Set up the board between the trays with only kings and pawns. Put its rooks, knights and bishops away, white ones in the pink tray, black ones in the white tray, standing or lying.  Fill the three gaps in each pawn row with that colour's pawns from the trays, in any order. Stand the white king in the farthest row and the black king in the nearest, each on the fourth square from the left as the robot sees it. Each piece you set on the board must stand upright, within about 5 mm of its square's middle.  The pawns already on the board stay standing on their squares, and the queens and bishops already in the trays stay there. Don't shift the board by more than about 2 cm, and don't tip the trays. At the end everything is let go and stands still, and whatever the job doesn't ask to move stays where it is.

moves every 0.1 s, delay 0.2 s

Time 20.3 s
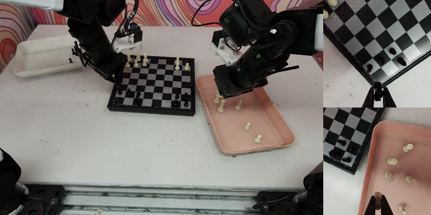C549 R536597349485591539594501534008 L465600363515597518578500437011

R454493555500497500500 L428489546502471500500
R449491560502497502500 L427493546501470500500
R448491560502496502500 L426494545501470501500
R450492558501496501500 L425493545501470501500
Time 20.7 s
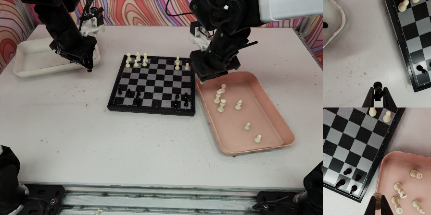C549 R523598367487592536594499535008 L443599378509597523593500464011

R454499552500496500500 L430498542501471501500
R459506546499495500500 L434504538501473501500
R468520534498495499500 L447519529500478501500
R473530527497496499500 L456531524500481501500
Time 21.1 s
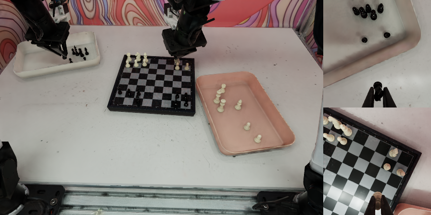C549 R508598388485591539593500536008 L421600392503597525600499494011

R482531517497496499500 L470533518501487502500
R485526512498496500500 L478528517503490502500
R490514507500497501500 L485517513504494503500
R490505507502497503500 L489513509504496502500
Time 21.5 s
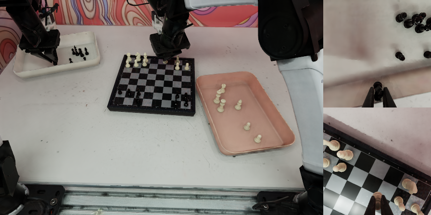C549 R503611395488593535593499537008 L412612397500598522600498509011

R491499506502497503500 L490510505502497502500
R493501504502497503500 L491509503502497502500
R494502502501497502500 L491506502501497502500
R495502501500497501500 L491503501501497502500
